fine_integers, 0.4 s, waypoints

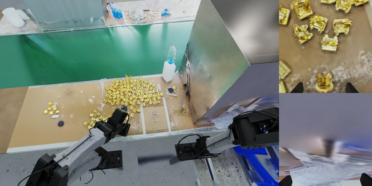R 105 -531 224, 84 -2 -55, 0 -100 3, 95. L 169 136 26, 36 -17 -92, -42 -91 0, 61. Camera -93 47 840, 50 -3 -87, -10 -100 -2
10534,-53062,22382,27391,208,14788,9460,16880,13630,2603,29223,-6425,5978,6129

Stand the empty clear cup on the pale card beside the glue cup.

10540,-53058,22393,27390,206,14794,9460,21312,7699,8614,27385,-9193,6534,6154
